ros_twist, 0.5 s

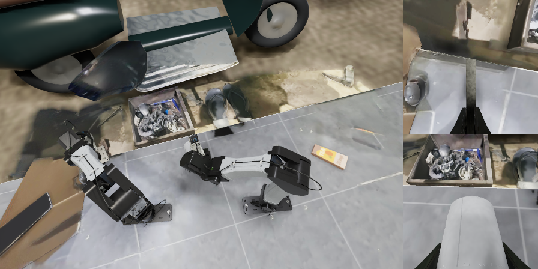R 223 42 86, 72 25 -65, 28 -96 -6, 60. L 224 440 98, 31 14 -94, 37 -93 -1, 10. Camera -165 27 973, 48 -3 -88, -8 -100 -1

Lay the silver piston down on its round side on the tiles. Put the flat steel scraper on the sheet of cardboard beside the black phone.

right_twist: {linear: {x: -0.032, y: 0.035, z: -0.013}, angular: {x: 0.06, y: -0.36, z: 0.01}}
right_gripper: {position: 0.019}
left_twist: {linear: {x: -0.032, y: 0.288, z: -0.008}, angular: {x: 0.00, y: -0.01, z: 1.04}}
left_gripper: {position: 0.000}
